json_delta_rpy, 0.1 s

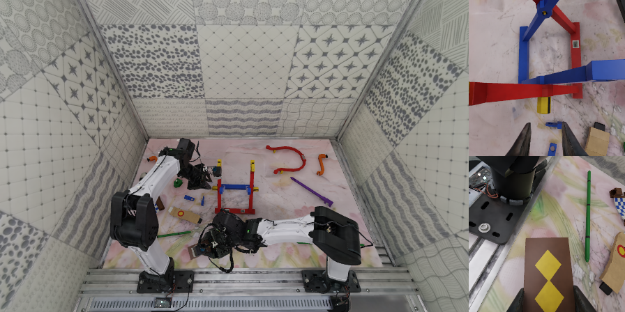R 101 164 72, -7 74 -67, 89 35 30, 46. L 333 162 149, 7 -52 -85, -99 4 -11, 32. Camera -118 57 881, 64 -1 -77, 0 -100 0

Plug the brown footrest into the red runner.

{"right": {"position": {"x": 7.5, "y": -11.3, "z": 17.5}, "rotation": {"roll": 2.9, "pitch": 1.0, "yaw": -1.4}, "grip": 0.00}, "left": {"position": {"x": -8.2, "y": -6.4, "z": 20.8}, "rotation": {"roll": -3.3, "pitch": -2.2, "yaw": 0.1}, "grip": 0.49}}
